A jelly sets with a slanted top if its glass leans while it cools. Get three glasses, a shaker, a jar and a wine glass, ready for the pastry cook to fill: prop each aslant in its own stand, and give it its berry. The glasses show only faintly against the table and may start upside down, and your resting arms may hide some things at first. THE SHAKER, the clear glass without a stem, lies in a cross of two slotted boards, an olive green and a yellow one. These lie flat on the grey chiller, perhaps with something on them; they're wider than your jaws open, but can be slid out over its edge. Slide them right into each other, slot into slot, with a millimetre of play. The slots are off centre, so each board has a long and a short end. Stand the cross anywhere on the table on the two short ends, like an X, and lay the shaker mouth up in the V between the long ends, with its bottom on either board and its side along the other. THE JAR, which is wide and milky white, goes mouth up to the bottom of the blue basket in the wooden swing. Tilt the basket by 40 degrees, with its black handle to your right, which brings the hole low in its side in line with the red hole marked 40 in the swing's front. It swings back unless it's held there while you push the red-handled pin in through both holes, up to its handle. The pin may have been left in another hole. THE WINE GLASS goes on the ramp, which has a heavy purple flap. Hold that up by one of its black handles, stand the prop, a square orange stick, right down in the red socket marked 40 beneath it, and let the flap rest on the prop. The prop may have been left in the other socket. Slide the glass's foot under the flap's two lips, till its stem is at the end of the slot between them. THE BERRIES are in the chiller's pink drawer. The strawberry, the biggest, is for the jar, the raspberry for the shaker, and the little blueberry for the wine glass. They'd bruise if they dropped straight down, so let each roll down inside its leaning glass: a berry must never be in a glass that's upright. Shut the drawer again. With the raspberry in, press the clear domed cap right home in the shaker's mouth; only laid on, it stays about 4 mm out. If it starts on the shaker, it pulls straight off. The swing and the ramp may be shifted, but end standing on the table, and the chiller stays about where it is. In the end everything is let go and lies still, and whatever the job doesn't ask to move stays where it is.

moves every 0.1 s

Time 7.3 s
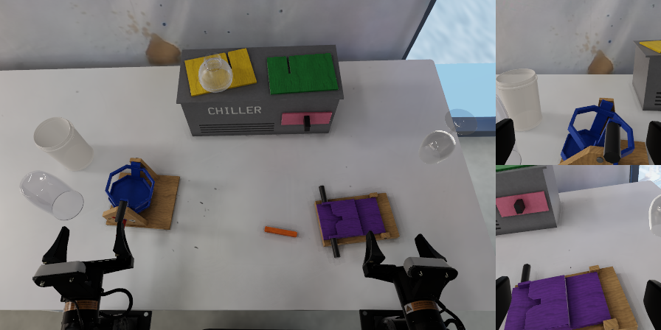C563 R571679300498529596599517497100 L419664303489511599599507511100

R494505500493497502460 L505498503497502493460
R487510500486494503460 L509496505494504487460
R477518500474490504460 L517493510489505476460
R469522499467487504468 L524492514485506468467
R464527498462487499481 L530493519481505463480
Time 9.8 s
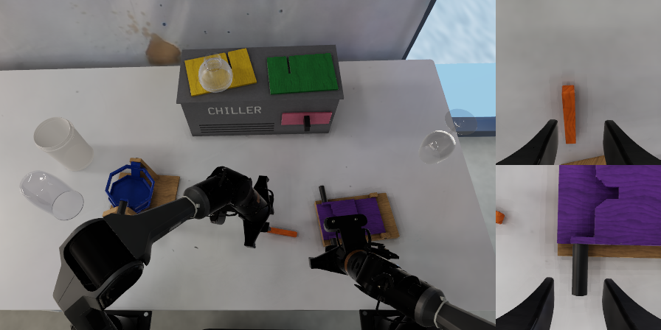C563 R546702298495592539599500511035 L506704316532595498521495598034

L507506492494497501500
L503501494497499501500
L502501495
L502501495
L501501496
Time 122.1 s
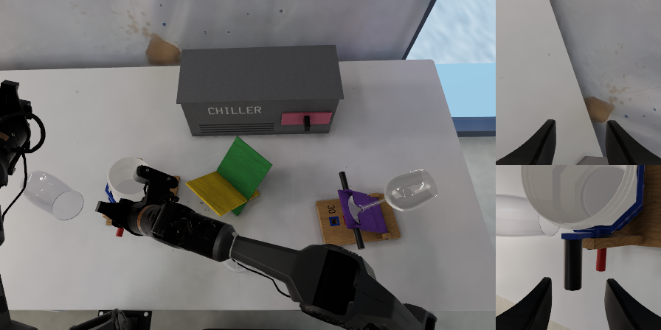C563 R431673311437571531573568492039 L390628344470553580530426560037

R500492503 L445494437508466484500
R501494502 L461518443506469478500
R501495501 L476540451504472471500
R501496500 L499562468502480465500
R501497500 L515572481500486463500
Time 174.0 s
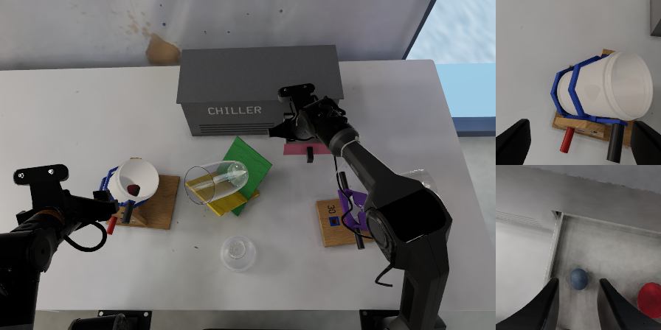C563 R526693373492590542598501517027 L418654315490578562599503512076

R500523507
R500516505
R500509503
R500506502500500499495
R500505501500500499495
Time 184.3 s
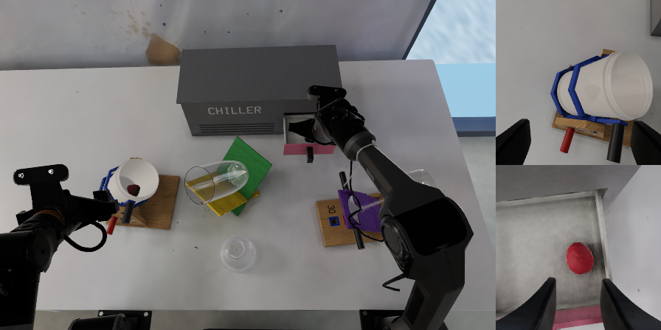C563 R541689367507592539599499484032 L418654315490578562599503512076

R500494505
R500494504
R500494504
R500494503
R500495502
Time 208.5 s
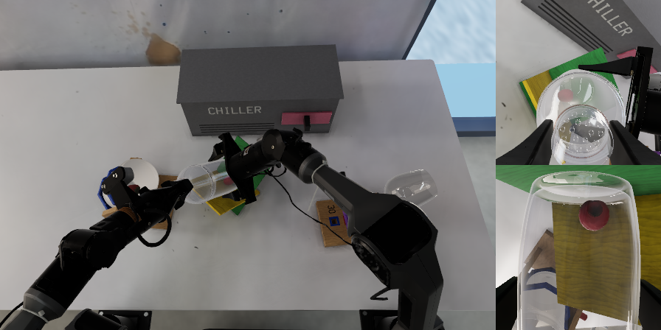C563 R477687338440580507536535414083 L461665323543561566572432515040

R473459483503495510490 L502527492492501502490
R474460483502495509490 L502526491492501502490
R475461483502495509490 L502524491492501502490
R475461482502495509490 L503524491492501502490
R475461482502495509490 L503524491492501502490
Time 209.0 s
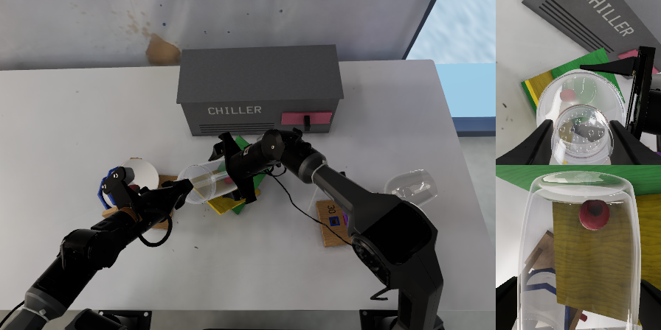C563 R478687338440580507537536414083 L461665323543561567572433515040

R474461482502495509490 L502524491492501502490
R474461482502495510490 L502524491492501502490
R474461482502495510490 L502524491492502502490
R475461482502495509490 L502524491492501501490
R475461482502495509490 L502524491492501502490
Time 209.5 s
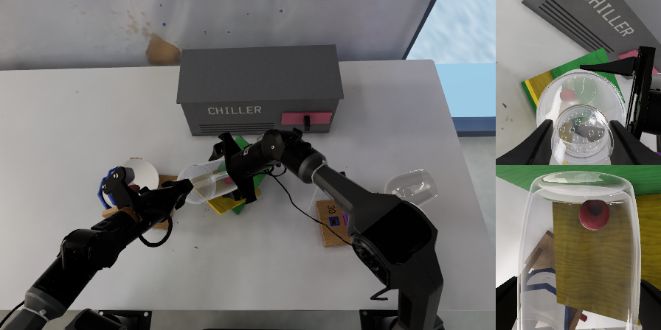C563 R478687338440580508537536414083 L461665323543561567572433515040

R474461482502495509490 L502524491492501502490
R474461482502495510490 L502524491492501502490
R482472488501496507490 L502517494495501501490
R490484494500498504490 L501509497497500500490
R493489496500499503490 L501506498498500500490
R496493497499499502490 L501503499499500499490
R497495498 L501502499500500499524
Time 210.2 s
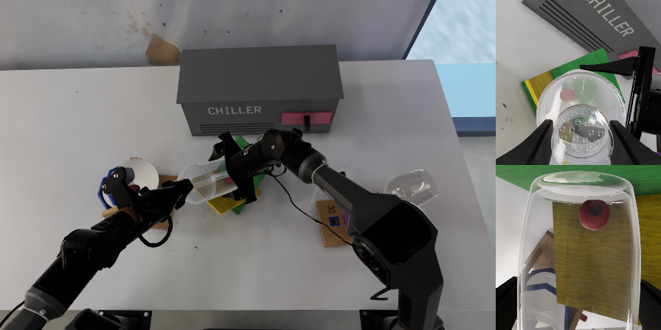C563 R478687338440580507537536414083 L461665323543561567572432516044

R499498499499500501490 L501500500500500499524
R500499500 L500500500500499499516
R501501501499500500490 L500498500
L498496498
L496494497
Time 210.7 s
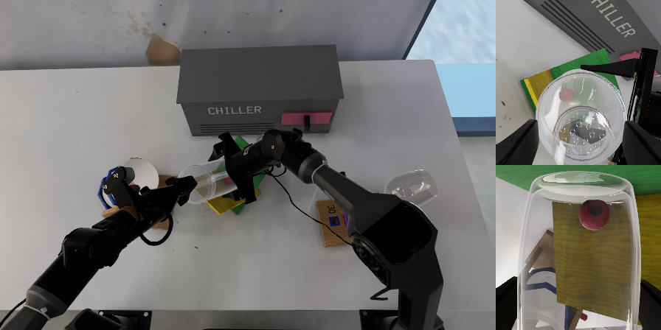C563 R477687338440579507536536414083 L461665324543561566571431518063

L493490490
L490486483
R501500501499500500517 L486481476
R501500500499500500517 L484479472
R500500500499500500512 L485482475
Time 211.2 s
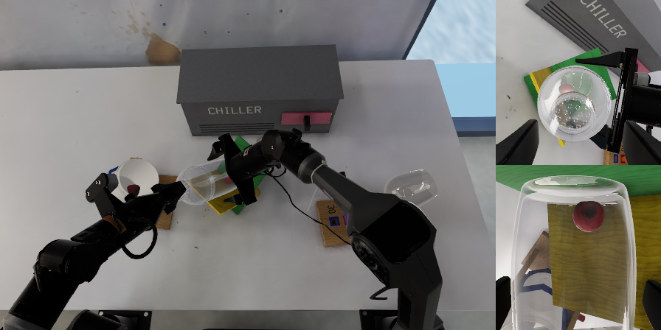C563 R478688338440580506537534414098 L457658317543560567570431517063

R499497501 L488487479
R499496501 L493494487
R499496502 L497498492
R507487501 L500499495
R514478500 L500499496
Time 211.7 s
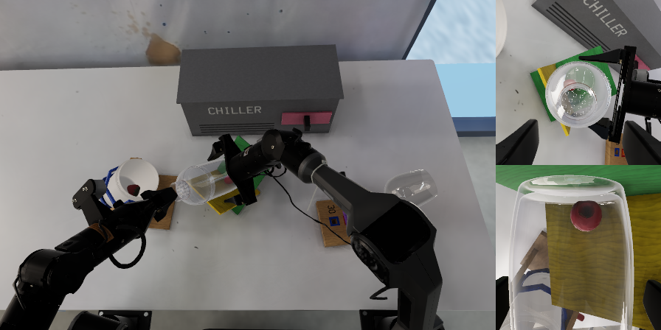C563 R478688337440580505537533413099 L454656313543561567571432517063

R523467499 L500499497
R529461498 L500500497
R528465498 L501500498
R525472498
R516483498
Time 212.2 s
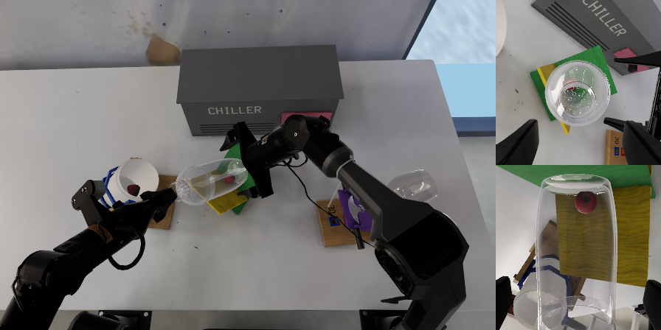C563 R487675337439579505536533413099 L454655313543561567571432517063

R509490499
R504494500
R503496501
R503496502
R503496501
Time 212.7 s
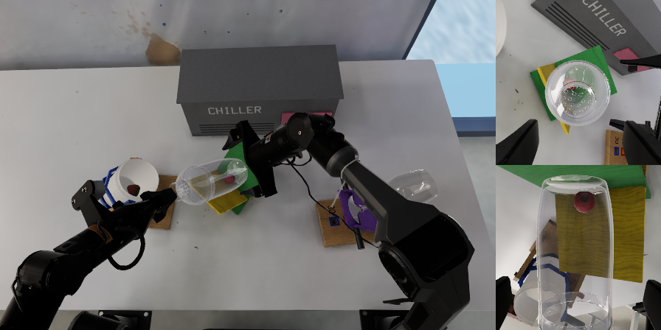C563 R488674336440579505537534413099 L454655313543561567571432517063

R502497501
hold
hold
hold
hold
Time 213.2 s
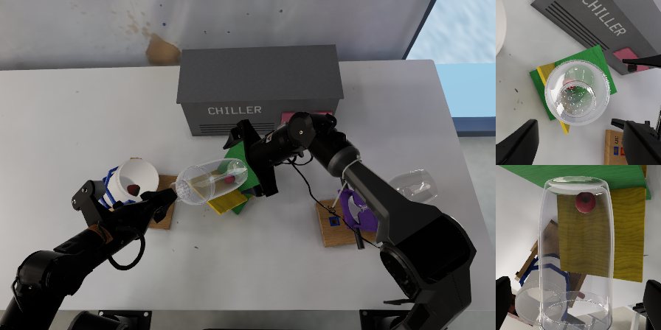C563 R489673337440580506537534413099 L455655313543561567571432517063

hold
hold
hold
hold
hold
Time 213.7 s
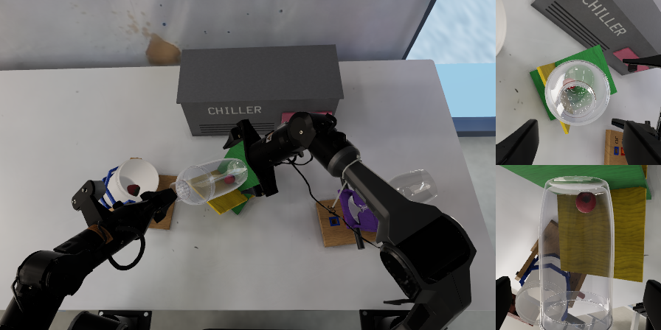C563 R489673337440579506537534413099 L454655313543561567571432517063

hold
hold
hold
hold
hold
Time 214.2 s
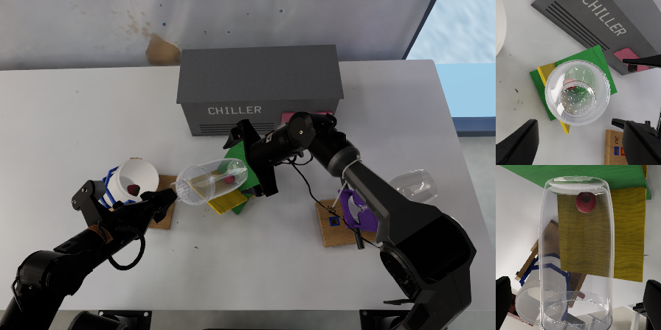C563 R489673337440579506537534413099 L454655313543561567571432517063

done
